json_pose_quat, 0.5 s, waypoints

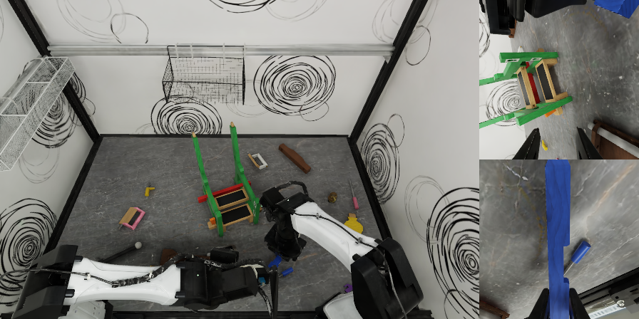R 179 -187 85, -9 1 -100, -60 -80 4, 17. L 159 -38 146, 73 -23 -65, -65 7 -76, 37. Camera -125 -53 897, 64 -1 -77, -1 -100 1
{"right": {"position": [0.179, -0.187, 0.085], "rotation": [0.009, 0.948, -0.315, -0.044], "gripper": 0.017}, "left": {"position": [0.159, -0.038, 0.146], "rotation": [0.224, -0.582, 0.696, -0.356], "gripper": 0.037}}

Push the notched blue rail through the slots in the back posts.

{"right": {"position": [0.173, -0.187, 0.090], "rotation": [0.007, 0.947, -0.318, -0.047], "gripper": 0.000}, "left": {"position": [0.077, -0.125, 0.126], "rotation": [0.332, -0.455, 0.687, -0.459], "gripper": 0.038}}
